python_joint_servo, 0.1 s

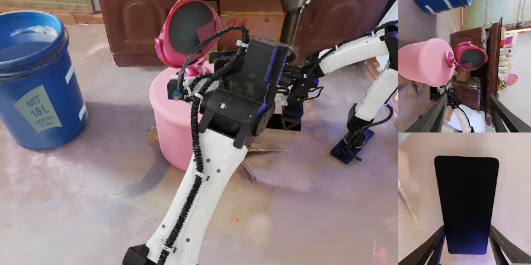R joints 23 82 44 -44 -3 -13, 223 -297 37, 11 9 -99, 59 -81 -1, 74. L joints -75 80 113 -59 -45 -103, 200 124 478, 85 -42 -30, 23 -22 95, 70. Camera -153 517 865, 49 -48 -73, -70 -71 0
right.servo_j([0.405, 1.423, 0.765, -0.774, -0.044, -0.229])
right.gripper.move(0.074)
left.servo_j([-1.302, 1.389, 1.969, -1.025, -0.792, -1.801])
left.gripper.move(0.070)

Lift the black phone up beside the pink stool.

right.servo_j([0.307, 1.329, 0.917, -1.034, -0.161, -0.356])
right.gripper.move(0.034)
